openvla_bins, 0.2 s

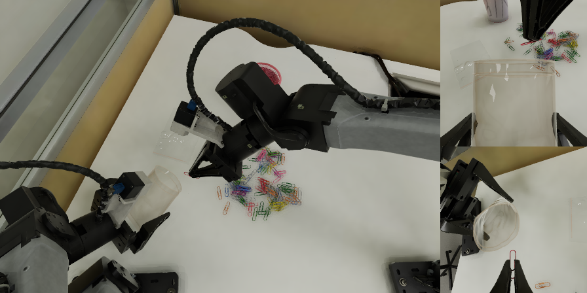R -46 46 498, -74 49 46, 11 -58 81, 6. L -134 104 510, 60 -27 75, 67 68 -29, 83. Camera 592, 2 -44 -90

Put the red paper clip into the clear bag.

127 129 129 127 128 129 7 128 128 128 128 128 128 217
